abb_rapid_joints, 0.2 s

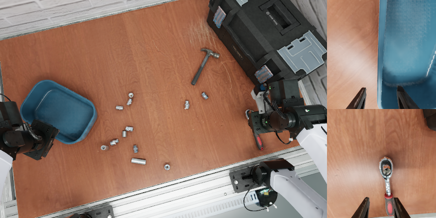R joints -9 63 36 -56 0 -4, 174 -332 66, 11 -2 -99, -10 -100 1, 36. L joints 7 89 59 -52 4 -44, 293 332 80, 15 -5 -99, 75 -65 14, 40. Camera 153 -1 768, 20 -6 -98, -25 -97 0
T_ROB_R: MoveAbsJ [-9.4,63.1,36.4,-56.1,0.2,-4.0], vmax, fine, tool0;
T_ROB_R: g_MoveTo 35.9;
T_ROB_L: MoveAbsJ [7.1,89.3,59.2,-51.6,3.9,-43.6], vmax, fine, tool0;
T_ROB_L: g_MoveTo 39.8;

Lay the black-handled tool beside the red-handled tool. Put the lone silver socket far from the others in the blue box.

T_ROB_R: MoveAbsJ [3.3,73.7,44.5,-46.9,6.1,22.6], vmax, fine, tool0;
T_ROB_R: g_MoveTo 35.7;
T_ROB_L: MoveAbsJ [-3.0,84.2,67.9,-68.0,0.7,-57.4], vmax, fine, tool0;
T_ROB_L: g_MoveTo 41.3;
